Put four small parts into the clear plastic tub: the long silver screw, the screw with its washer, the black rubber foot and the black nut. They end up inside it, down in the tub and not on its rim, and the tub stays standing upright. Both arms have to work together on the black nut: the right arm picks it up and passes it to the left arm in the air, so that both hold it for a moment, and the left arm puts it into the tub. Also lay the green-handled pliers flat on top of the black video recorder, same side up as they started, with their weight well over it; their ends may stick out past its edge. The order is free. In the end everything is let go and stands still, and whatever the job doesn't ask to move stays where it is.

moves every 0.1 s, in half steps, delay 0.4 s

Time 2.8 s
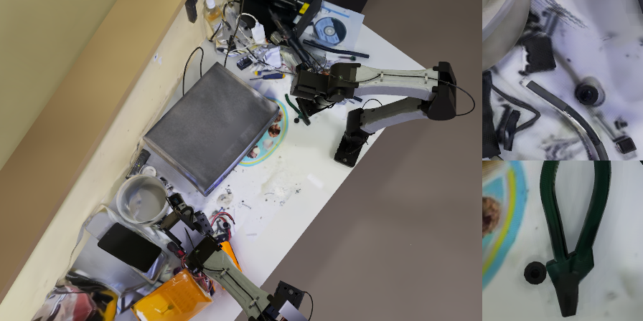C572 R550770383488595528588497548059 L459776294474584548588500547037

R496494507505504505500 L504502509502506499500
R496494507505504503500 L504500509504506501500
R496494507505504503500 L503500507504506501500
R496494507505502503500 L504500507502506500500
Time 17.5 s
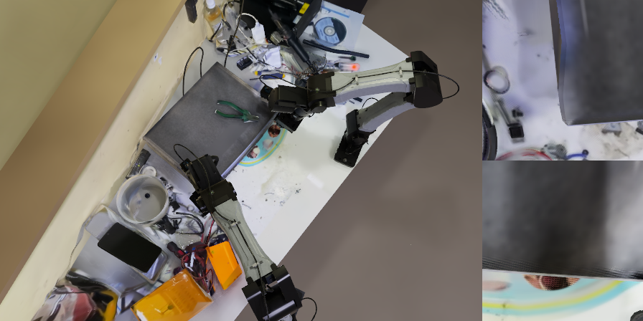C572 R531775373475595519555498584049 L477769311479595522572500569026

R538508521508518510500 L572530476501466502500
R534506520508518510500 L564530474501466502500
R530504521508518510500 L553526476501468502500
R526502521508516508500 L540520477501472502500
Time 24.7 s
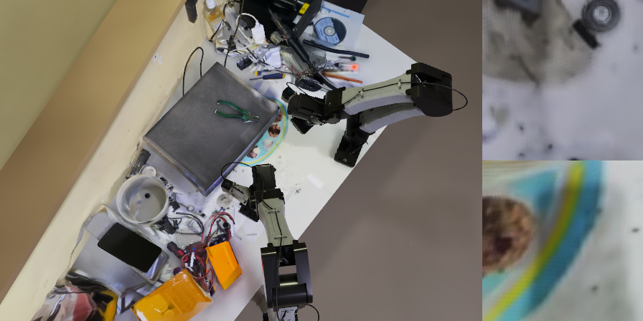C572 R543798383471591530571499571018 L501798310470594514546502589016

R505508495 L502448457505514512500
R505508495 L500468449505516514500
R505508495 L498476438508518516500
R505508495 L498478430508518516500
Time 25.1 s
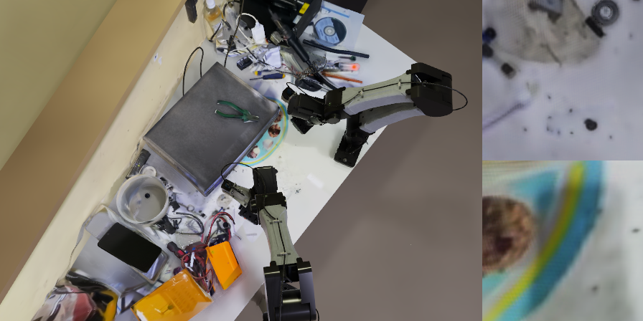C572 R543798383471591530570499571018 L502787305469593519551500586023

R505508495 L495476441511514515500
R505508495 L494482455509510513500
R505508495 L494486472506506510500
R505508495 L493486478506504510500
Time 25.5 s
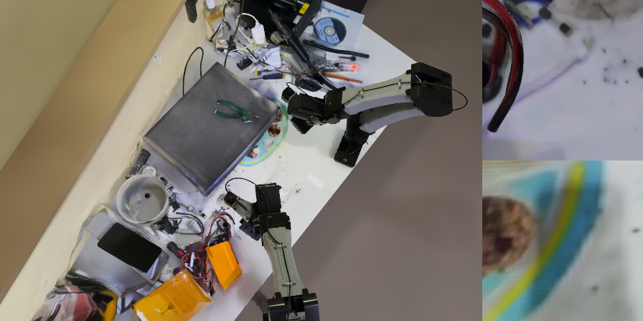C572 R543798383471591530570499571018 L503785293467592522558501582023

R505508495 L492486480508504510500
R505508495 L493486478508502510500
R505508495 L492484484508502510500
R505508495 L491486486506502508500
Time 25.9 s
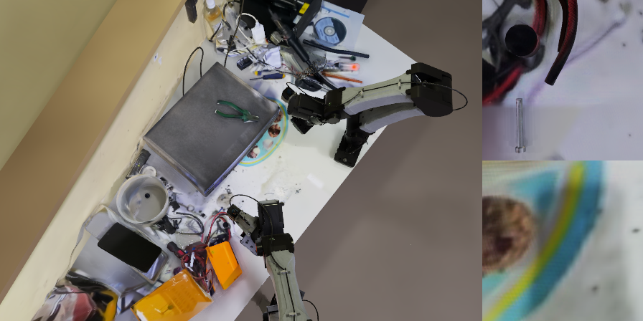C572 R543798383471591530570499571018 L503785287466591525562501579023

R505508495 L492488484506502508500
R505508495 L494488484506502508500
R505508495 L494488484506502508500
R505508495 L494488490506500508500
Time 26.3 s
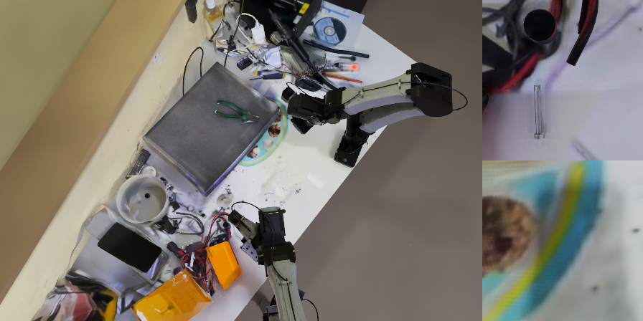C572 R543798383471591530570499571018 L503785283465590527563501577023

R505508495 L493488496505500505500
R505508495 L492490498505498505500
R505508495 L494490501505498505500
R505508495 L496490501505498505500
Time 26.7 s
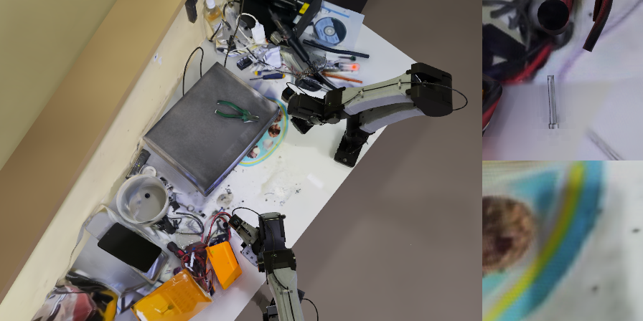C572 R543798383471591530570499571018 L503785281465589529565501576023

R505508495 L496488501505498505500
R505508495 L496490501505498505500
R505508495 L498494501
R505508495
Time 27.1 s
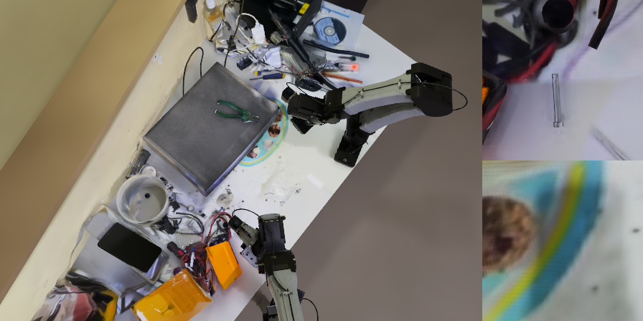C572 R543798383471591530570499571018 L503784280464589529564501576023

R505508495
R505508495
R505508495
R505508495 L494512507
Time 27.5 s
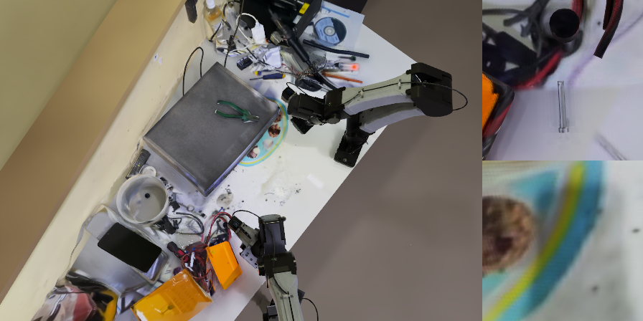C572 R543798383471591530570499571018 L502783280462587530564502577023

R505508495 L487526511500496498500
R505508495 L481544512497494497500
R505508495 L477556509493492496500
R505508495 L485544503493494496500
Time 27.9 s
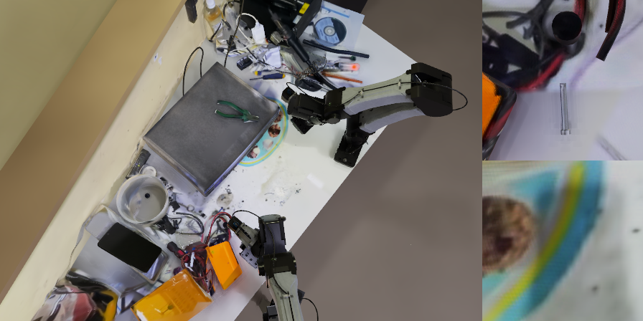C572 R543798383471591530570499571018 L502783281461587531564501577023

R505508495 L487540501493498496500
R505508495 L487534503
R505508495 L487536501495502497500
R505508495 L492534500493504496500
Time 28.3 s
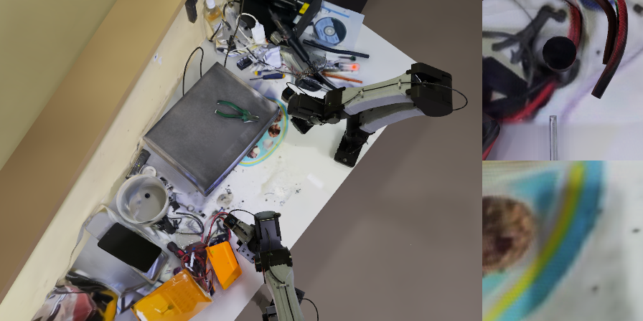C572 R543798383471591530570499571018 L499790284460586530560500580023

R505508495 L496528499493504496500
R505508495 L498526500493504496500
R505508495 L498526500495504497500
R505508495 L496528499495504497500
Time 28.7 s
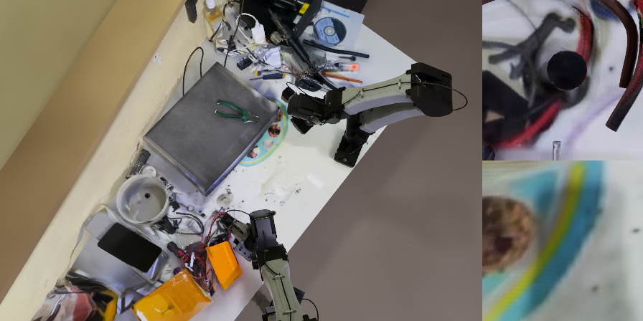C572 R543798383471591530570499571018 L496793286459586530559500581023

R505508495 L497528497493504494500
R505508495 L499522496493504494500
R505508495 L501516496495504495500
R505508495 L502512499495504497500
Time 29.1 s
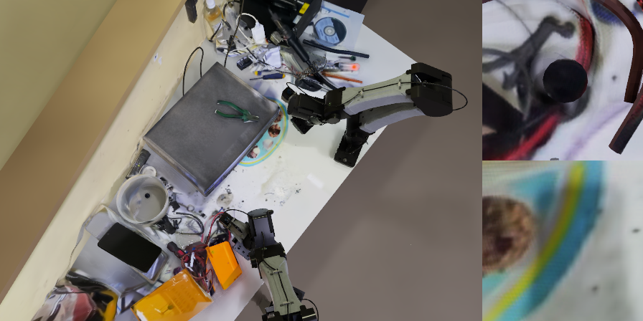C572 R543798383471591530570499571018 L495796287458586530559500581023

R505508495 L503512497495504497500
R505508495 L503512497495504497500
R505508495 L502510499495504497500
R505508495 L502508499
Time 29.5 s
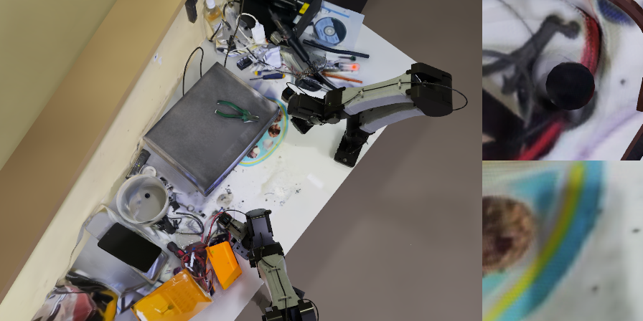C572 R543798383471591530570499571018 L495797286459586530559500581023

R505508495 L502504500
R505508495
R505508495
R505508495 L502504500499502496477
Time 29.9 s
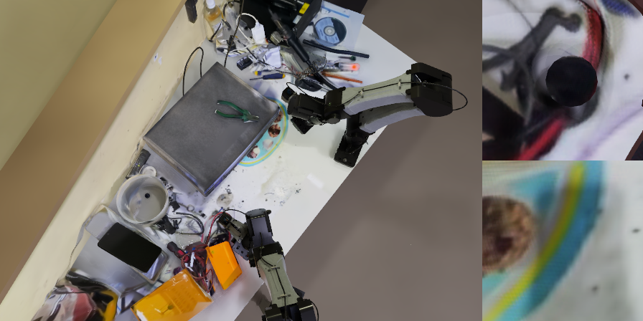C572 R543798383471591530570499571018 L495798286459587528560502580023

R505508495 L502504500499502498477
R505508495 L500504498499500498494
R505508495
R505508495
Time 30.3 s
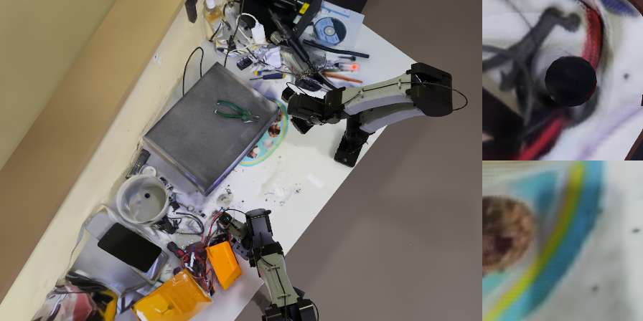C572 R543798383471591530570499571018 L495798286460587529560501580007

R505508495
R505508495
R505508495
R505508495
R505508495
R505508495
R505508495
R505508495
R505508495
R490484498499498504500 L496476516508500500507
R475460500499498512500 L493450531516500502500
R480438491494498515500 L500424516508508500500
R479418483487500520500 L507398504504516501500
R470416472482500524500 L499382506504528501500
R463422465476502525500 L489382510502536499500
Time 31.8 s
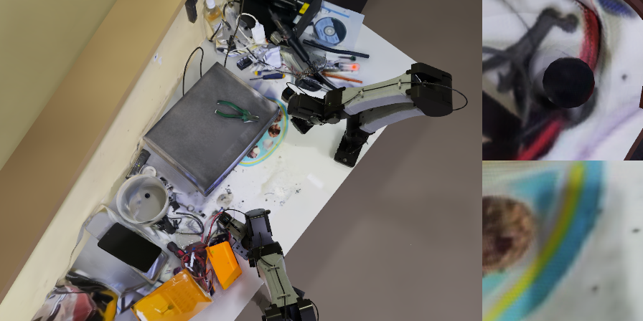C572 R544798383471591530570499571018 L495798286461587529560501580004

R468442470479502520500 L490408516502532499500
R461442464473502518500 L474420531506534501500
R454436458470500515500 L458424539506534501500
R444428450465500516500 L437432547506534501500
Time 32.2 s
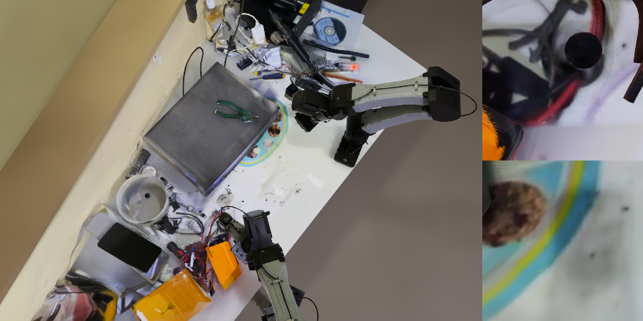C572 R545789380469592524570506571018 L495785281467591525567504574004

R443430447461500515500 L432446552504534501500
R444436443457500515500 L430464551502534500500
R444438440456500512500 L430468551504532501500
R443438435456500514500 L428468553506532501500
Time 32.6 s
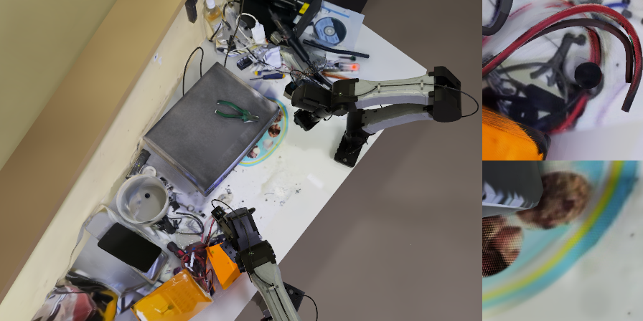C572 R542784376467593514571515569018 L490777283471592528575503566004

R443438435456500514500 L425468554505530503500
R443440435455500516500 L425468554505530503500
R442440433455500518500 L426468552503528503500
R441438430457498518500 L424468552505528503500
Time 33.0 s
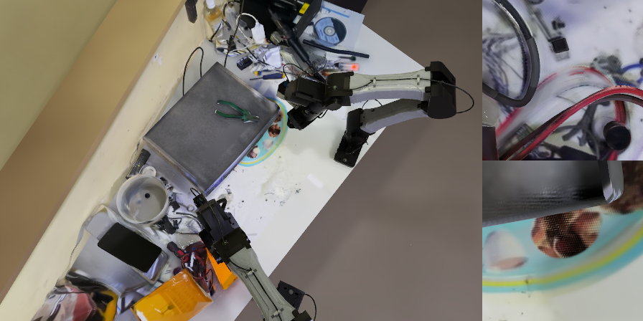C572 R535777369464593495571531563018 L476774290478593529583502556004

R441436430457498518500 L422468553505526503500
R441436430458500519500 L422468551505526503500
R442436431459500517500 L422468551505526503500
R444436431457500516500 L420470551505526503500
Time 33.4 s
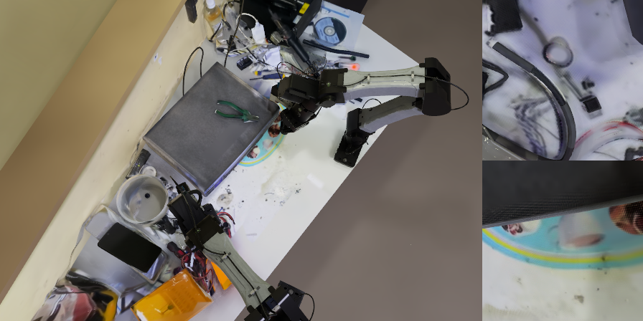C572 R528772361460589478571545554018 L463773296483594530589502546004

R444436433455500516500 L420472553505526503500
R446436432453500516500 L422482553505526503500
R449436430454498514500 L423490554507526504500
R453436429454498514500 L428504553505528503500
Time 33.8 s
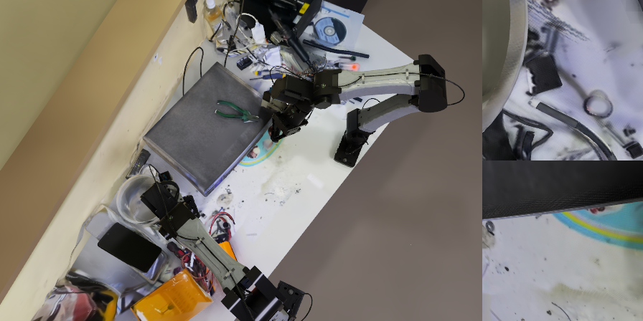C572 R520767352454581463568559543018 L450772302488595530593500536004

R455438430454498512500 L432516552503532503500
R459440431453498509500 L441530550503536503500
R464450434453496505500 L450540546503538503500
R481466450465496500500 L469522534505528503500
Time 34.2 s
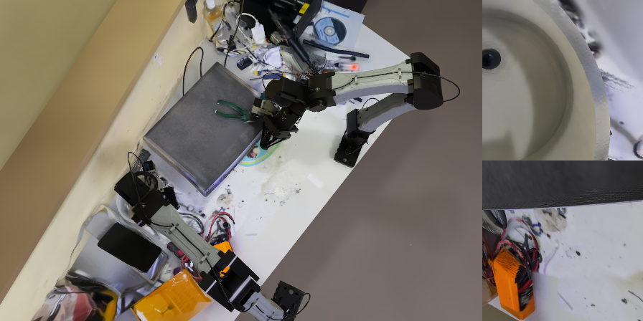C572 R511762344447567449564572529018 L437773309493595530597499525004

R488476454468494496500 L476520531505524503500
R488478454471494499500 L479514528505522503500
R486478454471494499500 L479518530507520504500
R495484462476494496500 L484520523505516503500
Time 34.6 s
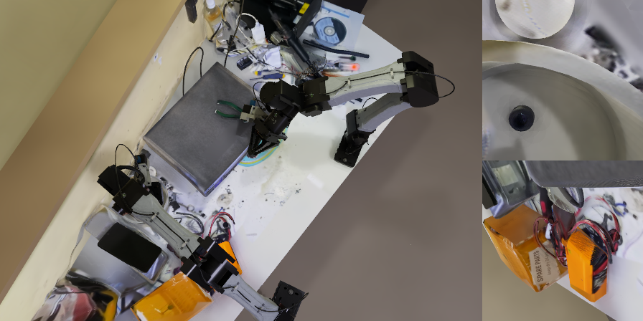C572 R503755336441552438557581513018 L429783314500596528600497509004

R496486466480496497500 L490516516506512501500
R495484468482496500500 L495508513505508503500
R495486468484494500500 L495502511507504504500
R497488470484494498500 L498506510506502501500
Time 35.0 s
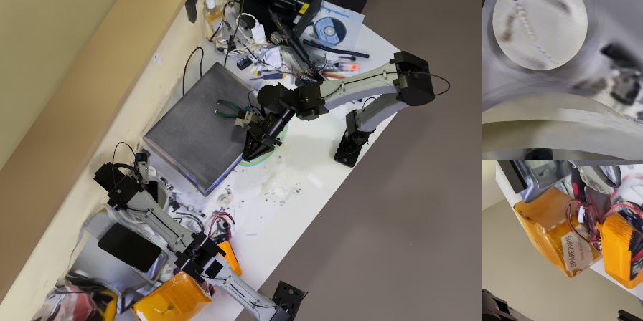C572 R500752332440543432556583503018 L426788317503596528600497500004

R497488470486494499500 L505504505
R497488470486494499500 L500496508
R496486472485494501500 L503500507
R502490476490494500500 L503492507
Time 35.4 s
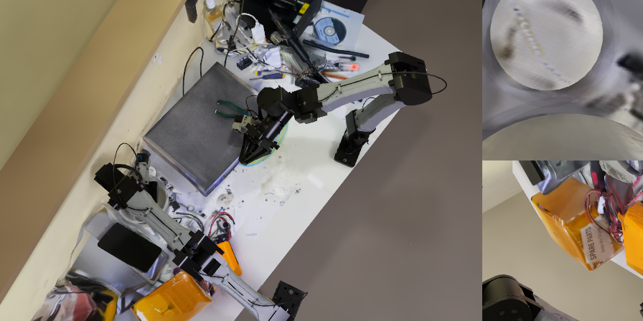C572 R498751329439537430555584497018 L425793318503596528600497497004

R505494481492494498500 L503486507
R506494483494494499500 L500478508506500501500
R506494483496494501500 L500474508507500504500
R506492483498492501500 L500474508507500504500
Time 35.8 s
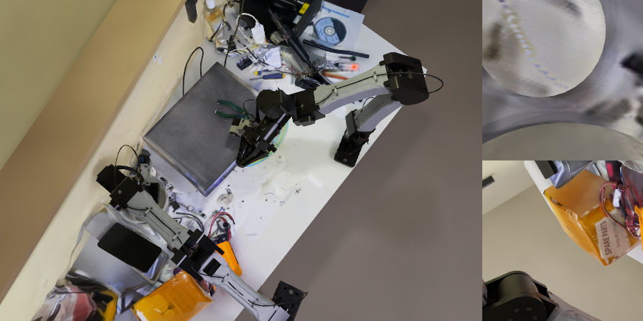C572 R496749327439533428554584492018 L426796318504596528600497497004

R506492485498492501500 L500472508506500501500
R505492489498494501500 L500470508
R502492492 L496470509507500504500
R499492494 L493472511507500506500
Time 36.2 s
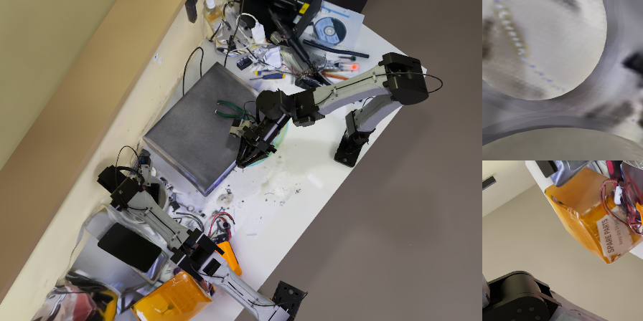C572 R496750327439533428555583491018 L426797318504596528600497497004

R499492498 L494474509505500505500
R498494500 L497484503
R498494501 L497494503
R496494501
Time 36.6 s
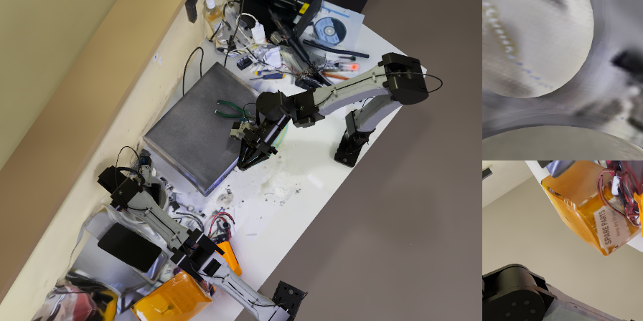C572 R497750325441532426556583492018 L426795318504596529600496497004

R498494501
R498494501
R498494501
R498494501 L502504500
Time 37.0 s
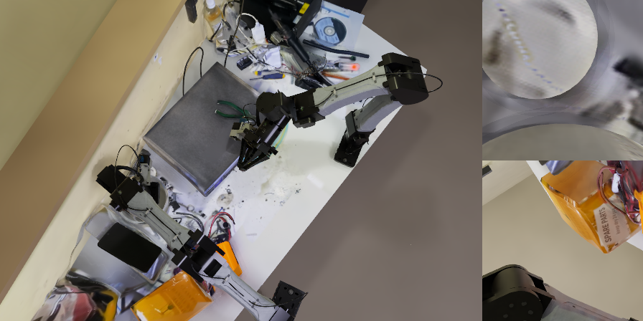C572 R497749325441532426556583492018 L425793319503595530600498497004

R498494501 L502504500
R498494501 L502504500
R498494501 L502504500
R498496501 L502506500
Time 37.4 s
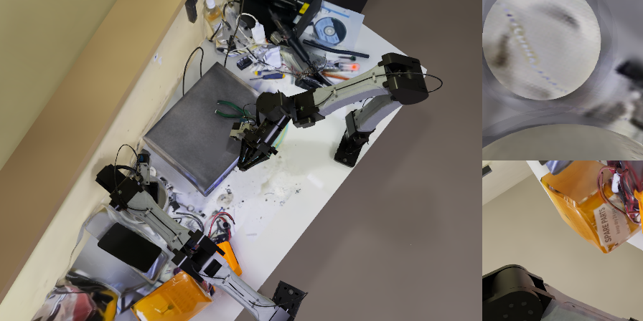C572 R497749325441532426556583492018 L425793319503595531600498497004

L502506500
L502506499
L500506498
L502506499
L502506499
L500506498500500500528
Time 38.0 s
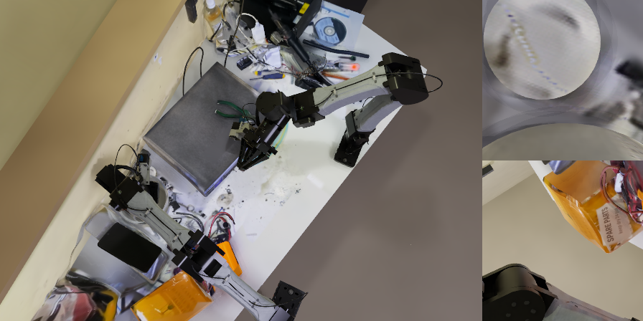C572 R497749325441532426555583492018 L425792319503595531600498497004

L500506498498500500528
L503506497499500498515
L503506497
L503506497
L504506499
L500500502
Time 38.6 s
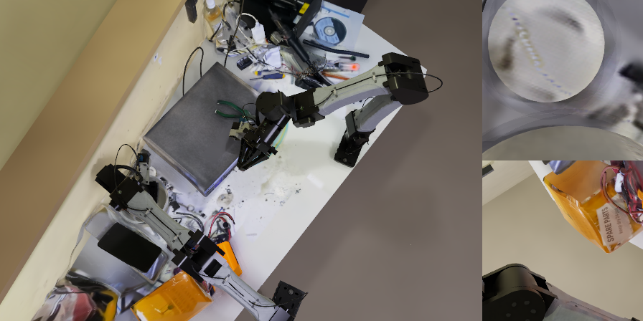C572 R497749325441532426555583492018 L425792319502595531600499497031

L495496505500500500500
L490460498506500501500
L498438483509500496500
L505414468514502491500
L499382463522502493500
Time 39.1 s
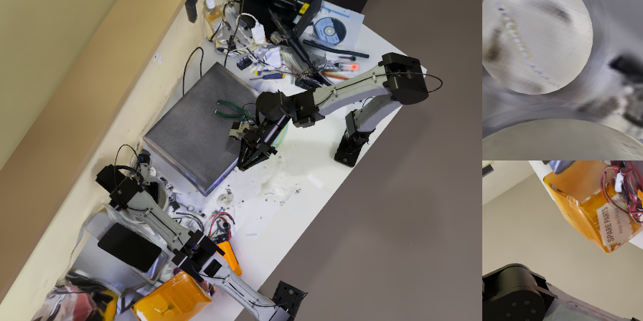C572 R497749325441532426555583492018 L426791318503595530600498497031

L504360466530502497500
L511352478534502502500
L535368484536504494500
L555398486535506484500
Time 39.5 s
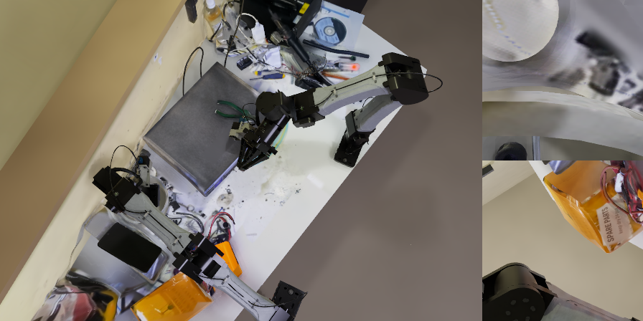C572 R497749325441532426555583492018 L429785312513595529599487498031

L566432489535506475500
L570446492533506473500
L574446499535504475500
L575440505538504478500
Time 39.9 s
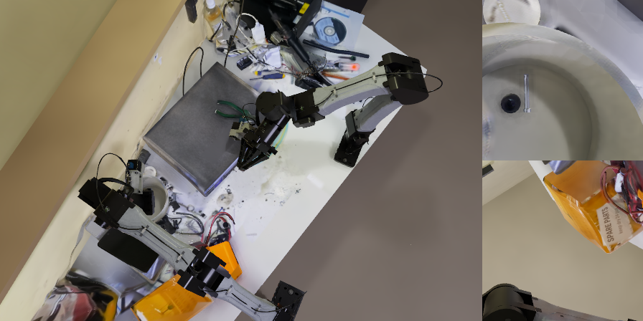C572 R497749325441532426555583492017 L431766309513590542599487497031

L579438504538504478500
L579440504536504478500
L577444504536502478500
L577446506536502478500
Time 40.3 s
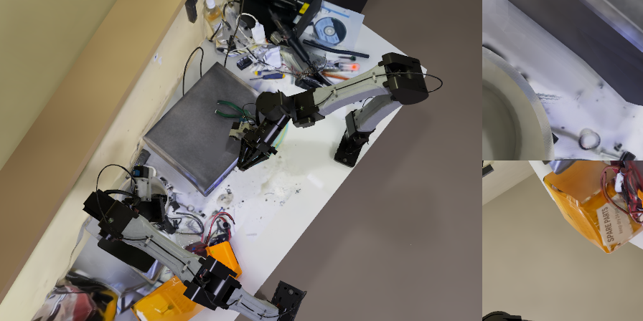C572 R497749325441532426555583492017 L445760307528579554596471493031

L581446505532502477500
L583446505530502476500
L583448507530500476500
L586448508530500476500
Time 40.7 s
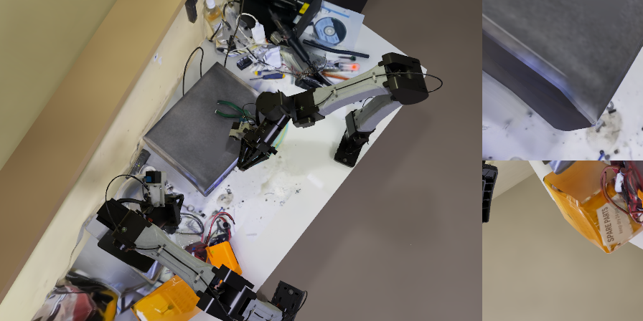C572 R497749325441532426555583492017 L458754306537567565592462487031

L588450509529502472500
L588452509530502470500
L560464508522502476500
L555470509509506480500
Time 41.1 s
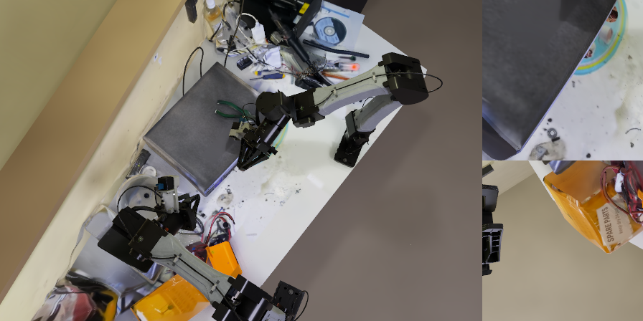C572 R497749325441532426555583492017 L470748306542554573588456482031

L551478512501508486500
L554482513496510489500
L542484506498508491500
L526492510499504494500
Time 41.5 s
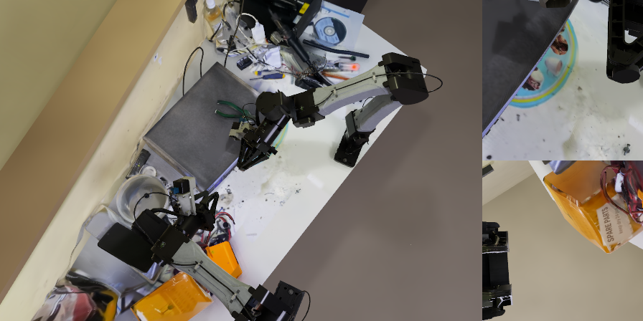C572 R497749325441532426555583492017 L480743307547542577583450476031

L517498514
L517500516
L518502512
L516500512
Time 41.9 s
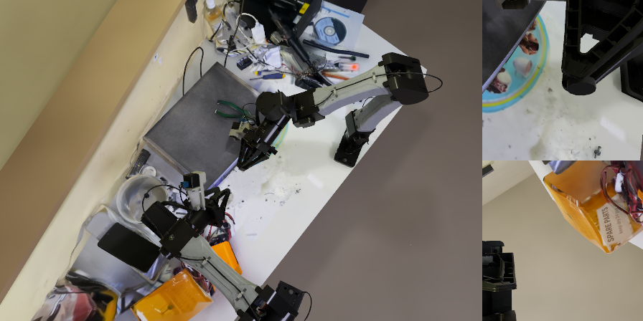C572 R497749325441532426555583492017 L487742309553542574580446473031

L516502512
L516502512
L513502507
L507500504
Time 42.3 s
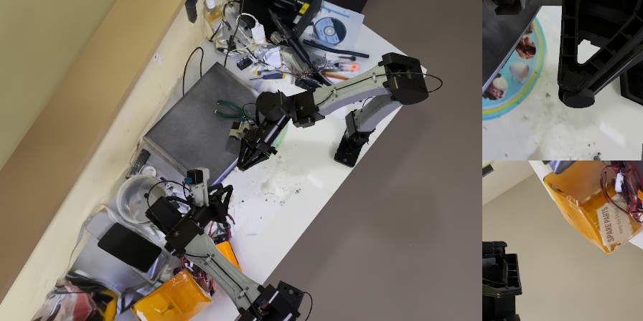C572 R497749325441532426555583492017 L489743311553541574580446472031

L504498501
hold
hold
hold
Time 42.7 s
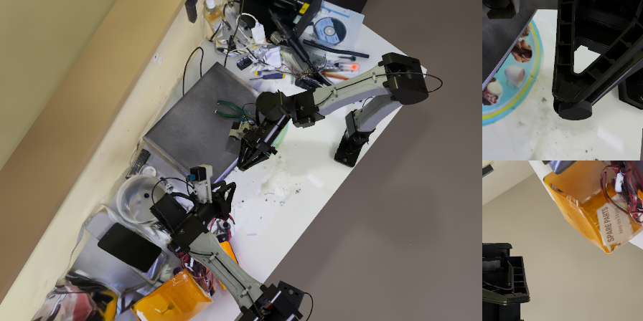C572 R497749325441532426555583492017 L491744313554540574579445473031

hold
hold
hold
hold
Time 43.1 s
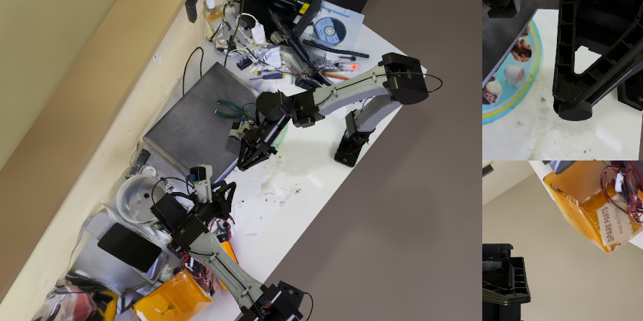C572 R497749325441532426555583492017 L491744313554540574579445473031

hold
L509504513
L519510523
L528514529
L527516527493498494500
L522514522493496494500
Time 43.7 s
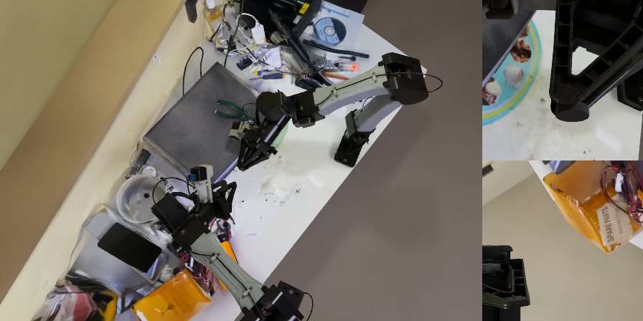C572 R497749325441532426555583492017 L491744314553540575580447472031

L516512518493496494500
L508508508493496494500
L506508508495496495500
L506508510
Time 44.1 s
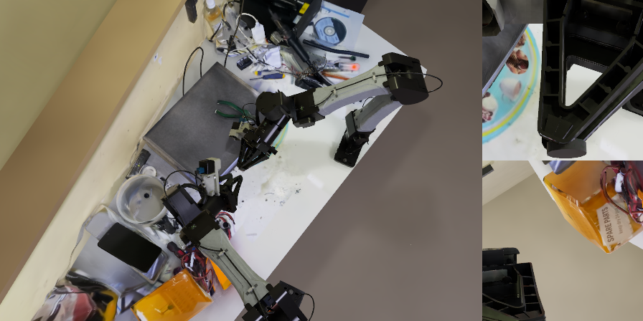C572 R497749325441532426555583492017 L496746319554540574580448470031

L507510512
L507508512
L507510512
L506510510
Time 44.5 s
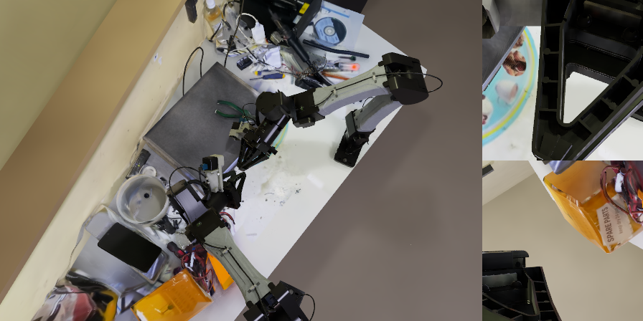C572 R497749325441532426555583492017 L498747321553540575580447471031

L503508505
L500506502
L498506501
L498506501
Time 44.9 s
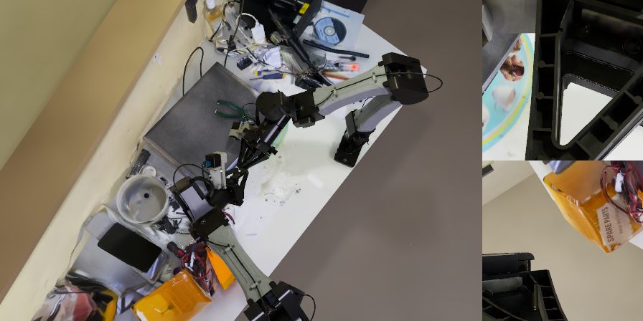C572 R497749325441532426555583492017 L499748323553540575580446472031

L498506500
L498506500
L498504500
hold
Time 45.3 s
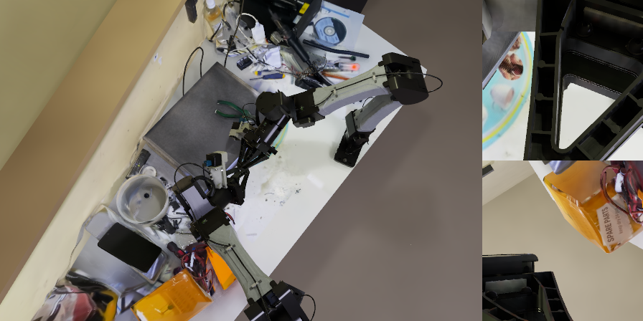C572 R497749325441532426555583492017 L499748323553540575579446473031

hold
hold
hold
L498502501498500500482
L500502502498500500482
L500500502500500500491
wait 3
L502498500500502498506
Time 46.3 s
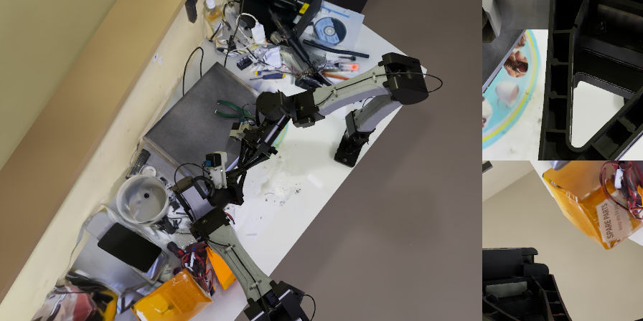C572 R497749325442531425555583492017 L499749323552541575580446474017

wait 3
R498500500500502500526
R498500500500502502526
R500500502500500502513 L499496504
L497496503
R504504499 L497496503
R503504497 L497496503
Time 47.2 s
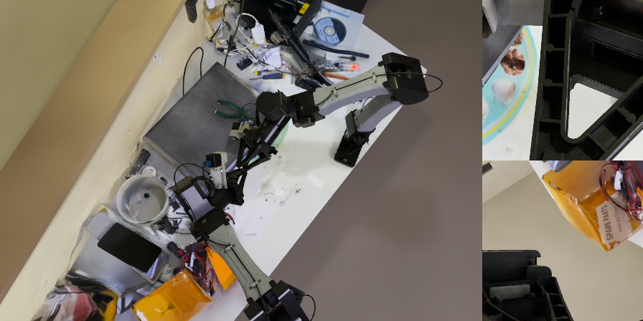C572 R497749325441531426555583492042 L499749323554541574579444474017

R503504497 L497496503
R502504499 L498496501
R508504518 L492500482
R514502538 L486502464
R520500544506498499500 L472506462497498505500
